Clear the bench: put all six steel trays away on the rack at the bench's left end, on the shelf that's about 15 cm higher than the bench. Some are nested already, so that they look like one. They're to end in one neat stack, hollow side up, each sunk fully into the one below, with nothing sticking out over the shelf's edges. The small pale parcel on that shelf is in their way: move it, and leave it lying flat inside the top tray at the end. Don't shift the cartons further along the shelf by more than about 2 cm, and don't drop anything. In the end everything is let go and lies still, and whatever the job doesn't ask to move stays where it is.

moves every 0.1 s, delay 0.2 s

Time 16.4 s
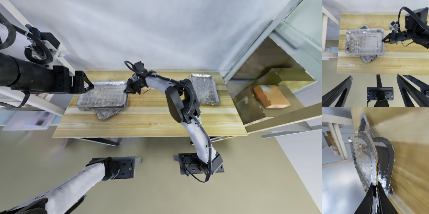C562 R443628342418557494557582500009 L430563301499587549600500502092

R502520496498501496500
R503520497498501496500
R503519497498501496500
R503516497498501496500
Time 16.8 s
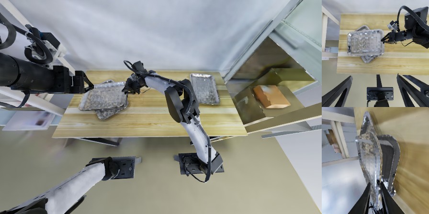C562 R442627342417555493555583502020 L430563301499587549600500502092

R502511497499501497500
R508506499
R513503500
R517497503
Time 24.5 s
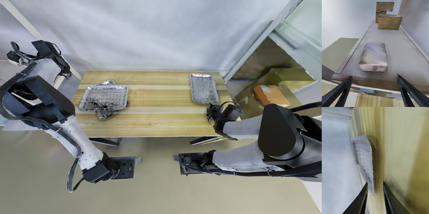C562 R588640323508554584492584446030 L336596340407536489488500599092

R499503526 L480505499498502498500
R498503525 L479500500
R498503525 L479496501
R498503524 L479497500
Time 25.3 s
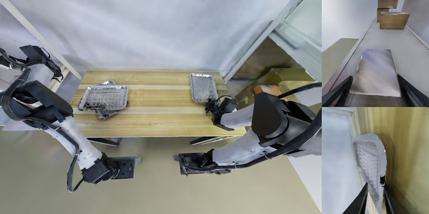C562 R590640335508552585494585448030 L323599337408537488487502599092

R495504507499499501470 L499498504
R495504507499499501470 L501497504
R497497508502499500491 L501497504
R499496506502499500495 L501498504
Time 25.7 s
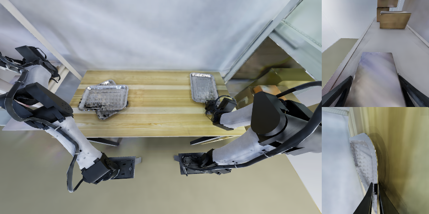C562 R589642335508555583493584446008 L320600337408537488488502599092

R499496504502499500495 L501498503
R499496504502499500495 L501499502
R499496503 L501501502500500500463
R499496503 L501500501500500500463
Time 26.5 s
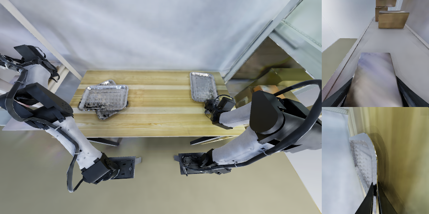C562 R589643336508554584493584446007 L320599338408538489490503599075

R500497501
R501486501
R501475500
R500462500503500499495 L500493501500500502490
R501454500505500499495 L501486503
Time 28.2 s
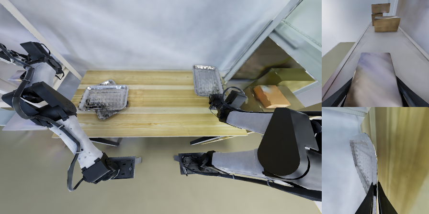C562 R588625336507551586494586449007 L324596343406533491493505600075

L510461495503499505490
L508465494502499504490
L507467493503499504490
L506466494503499504490
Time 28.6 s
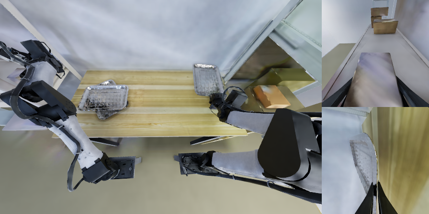C562 R588624336507551586494586450007 L325594344405531492493505600075

L506467494503499504490
L506466494504499504490
L506468495504499504490
L505476496503499503490
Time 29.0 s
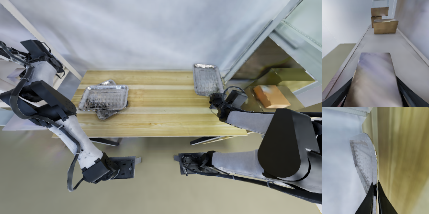C562 R588624336507551586494586450007 L325592344405531492493506600075

L503489497
L500503500
L499509501
L499508502
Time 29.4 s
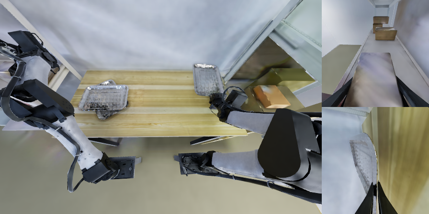C562 R588624336507551586494586450007 L327583342404527492492501600075

L499508501
L499508502
L499508501
L499506502
L499506502
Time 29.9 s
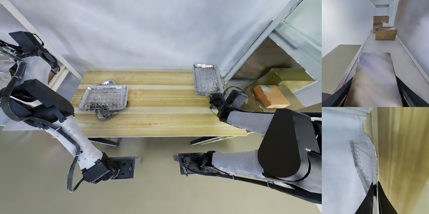C562 R588624336507551586494586450007 L327584342404527492492502600075

L499506502
L499506502
R493501497500495500495 L511505503499502499490
R485501494500491500495 L523505505499503499490
R472502489500483500495 L537501505499504498490
R461505484499477500495 L545480505503504500490
R452509480498472500495 L546461502508503503490
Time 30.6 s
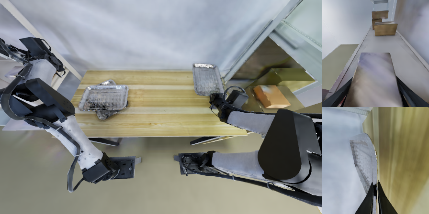C562 R587623336504550587496587450007 L330592343405531492494508600075

R448511478498470500495 L544456498509502504490
R446510478500469500495 L543464496508502503490
R445509478500468500495 L542473496506503502490
R443511478500467501495 L543479496505505501490
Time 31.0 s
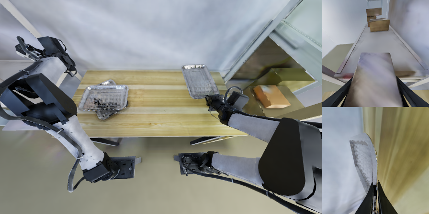C562 R577623332485550585507586450007 L346590347405532499501508600075

R441512478500466501495 L543480496505506501490
R441514478501466501495 L543479495506509502490
R441517479501466501495 L543480495506511502490
R443520480501466502495 L543484494503514501490
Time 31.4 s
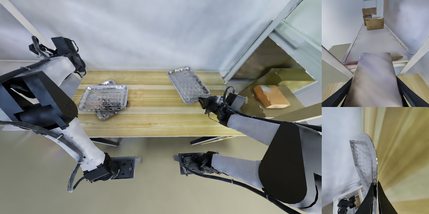C562 R564624328463551578520586454007 L360590348406533506509507599075

R444525479498467503495 L543488495501517500490
R454524483499472502495 L543491495500519499490
R464519489501478501495 L543493496500520499490
R475517494501484501495 L544493497500521499490
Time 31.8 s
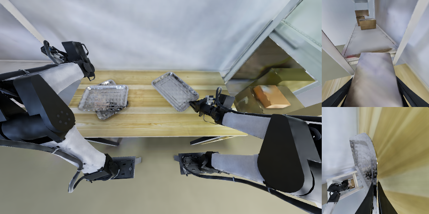C562 R550629323443552564533586460007 L374590347408532521524504597075

R482519495500489501495 L544494498500521499490
R486521495499492501495 L545495498500522499490
R488522495498493501495 L545495499500522499490
R488524493496494501495 L545496499500522499490
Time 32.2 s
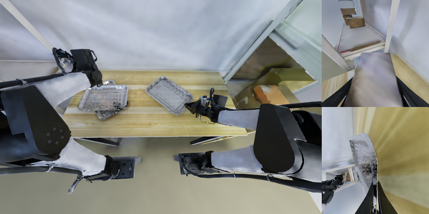C562 R545634322437552557539585465007 L389592345415534540543504590075

R489525492496495500495 L545496499501522500490
R489520493496495501495 L545497499501522500490
R489515491496495502495 L546498498500522499490
R489512491497495502495 L546498499500522499490
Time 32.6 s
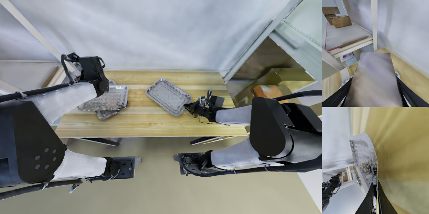C562 R545639323437554557541584466007 L403594345426535557562504578075

R489510491497495502495 L546497499501522499490
R489510491497495502495 L546497499501522499490
R489510491497495503495 L547498498501522499490
R490507492497496503495 L547498498502522499490
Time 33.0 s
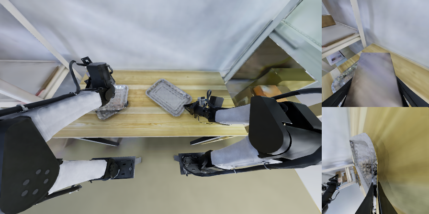C562 R545640323437554556542584465007 L417597344440537571577504563075

R493503494498497503495 L547498498502522499490
R495501496 L547499497501522499490
R497501496 L547500497501522499490
R498501497 L548500496502522499490
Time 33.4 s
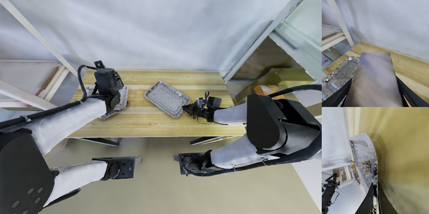C562 R543642322435555553542584465007 L431599343457538582589504545075

R499501498 L547500496502521499490
R499501498 L547501495502521499490
R500501498 L547500494502520499490
R500501498 L547501493502520499490
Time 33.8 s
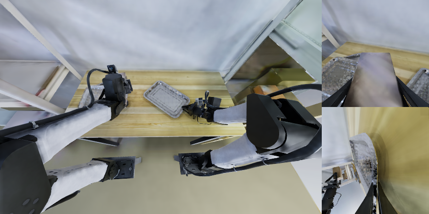C562 R542642321434554552541584465007 L446603342475539589597503526075

L547502493502520499490
L546503493501520499490
R500501499 L546506493500519499490
L546509492500519499490
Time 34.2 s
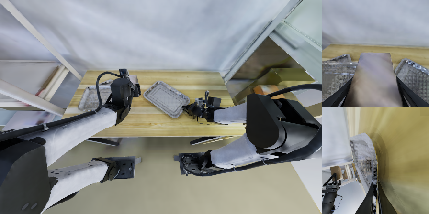C562 R542642321434554552541584465007 L460605341493538592600502507075

L546513492500519500490
L546518491498519500490
L546518490498519501490
L546516490499518500490
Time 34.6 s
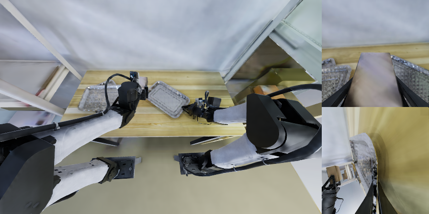C562 R542642321434554552541584465007 L474606339510537592599501489075

L545515490499518500490
L545516490499518500490
L545515490499519501490
L546514490500519500490
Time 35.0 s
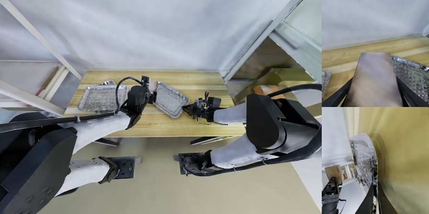C562 R542642321434554552541584465007 L488611337525538589596501472075

L546510492501519500490
L534503496501514499490
L530501498502512499490
L529498501503511498490
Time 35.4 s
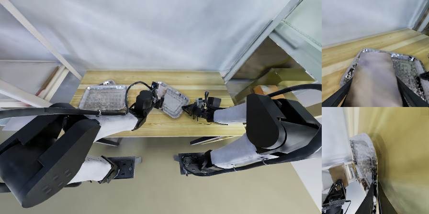C562 R542642321434554552541584465007 L500619333539541582590502456075

L530500501503511498490
L524500501502510498490
L521498502503509498490
L519496502503508497490
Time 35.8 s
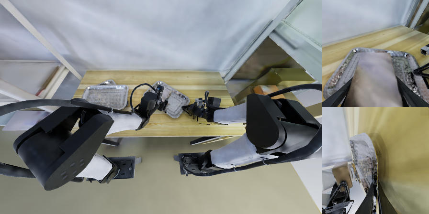C562 R542642321434554552541584465007 L506623332546541578586501449075

L519496502503507498490
L518496501502507498490
L517495502503507498490
L516494503503506498490
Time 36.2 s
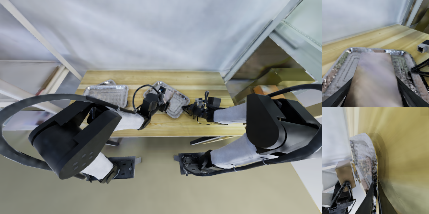C562 R542642321434554552541584465007 L510625331550541576583501444075

L516495502503506498490
L514494502503505498490
L512492503502505498490
L510491504502504498490
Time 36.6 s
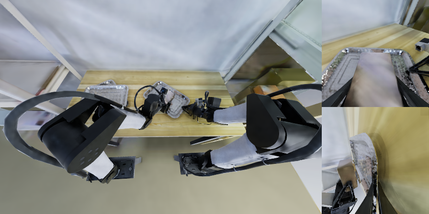C562 R542642321434554552541584465007 L512627331553541574581501442075

L509490504502504498490
L508492503502503498490
L508492503502503498490
L506493503502502498490
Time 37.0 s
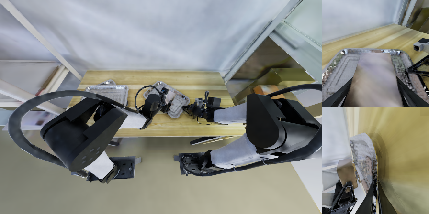C562 R542642321434554552541584465007 L513626331554540574580501440075

L504496501
L502498501
hold
hold
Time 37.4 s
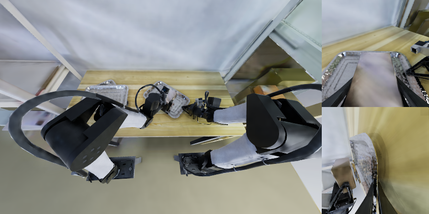C562 R542642321434554552541584465007 L514625332556539573579501439075

hold
hold
hold
hold
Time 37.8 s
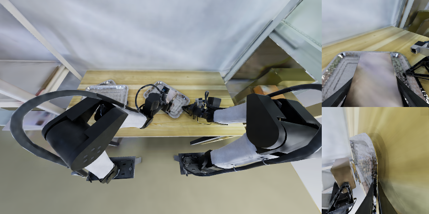C562 R542642321434554552541584465007 L515625332556538573579501439075

L504507499
L507514498500501500490
L509521496
L509523495
L507518497499500501490
L504514499
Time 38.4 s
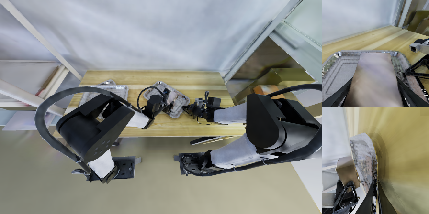C562 R542642321434554552541584465007 L517629331558537572578501437075

L501510501
L500510501
L500507500
L499505500
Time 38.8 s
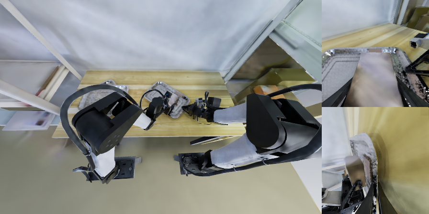C562 R542642321434554552541584465007 L519634331559538571577501436075

L499502500
hold
L498501500499498500518
L498501500499498500518
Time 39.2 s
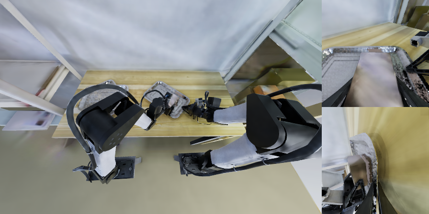C562 R542642321434554552541584465007 L520635330559538571577501436075

L498501500499499500513
L499502499
L499502499
L499502499
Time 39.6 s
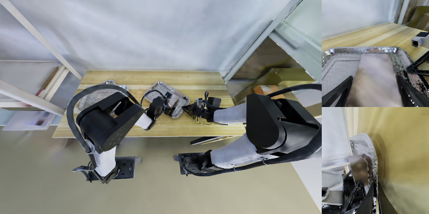C562 R542642321434554552541584464007 L520635331559538572577501436091

L499501499
hold
L496491495
L493480492
L491464489
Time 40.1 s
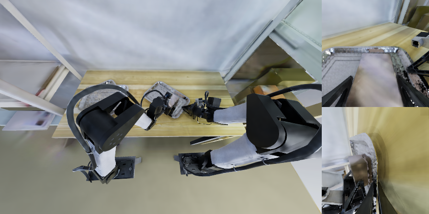C562 R542642321434554552541584464007 L519635331558539571577501437091

L489452488503500498500
L484450489502498500500
L478454490501496503500
L472465498500491509500
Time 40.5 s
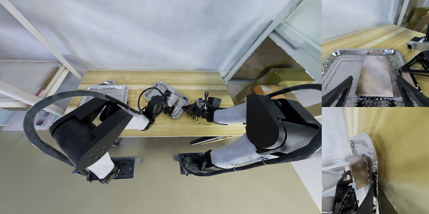C562 R542642321434554552541584464007 L517626328558541571577500437091

L468476505499487514500
L467483512499485517500
L468476518501483517500
L467470521503483517500
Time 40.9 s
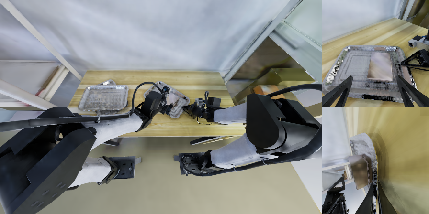C562 R542642321434554552541584464007 L510620325546553571582506443091

L466469521504482517500
L464470521503482518500
L463472520502482518500
L462474521502482518500
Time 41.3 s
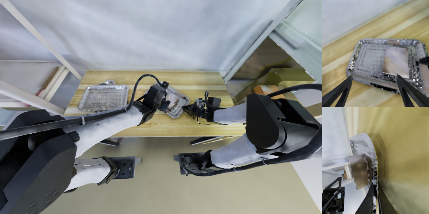C562 R542642321434554552541584464007 L501618328522565573587521455091

L461480521501481519500
L459490521500481520460
L458498521499480521460
L456501520498480521460
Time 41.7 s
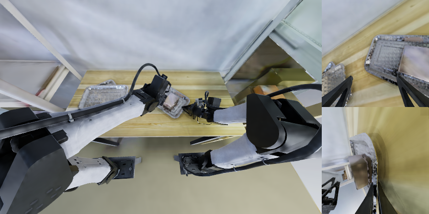C562 R542642321434554552541584465007 L492611332497569573587538468080

L456502521498480520478
L457502521499480520490
L457503520499480520500
L457503519499480520500
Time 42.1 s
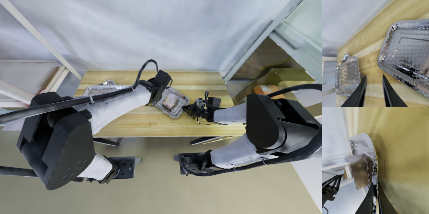C562 R542642321434554552541584465007 L481614337468569565580556479031

L457503519500480520500
L457503520500480520500
L458503519500481520500
L469500514503486514500
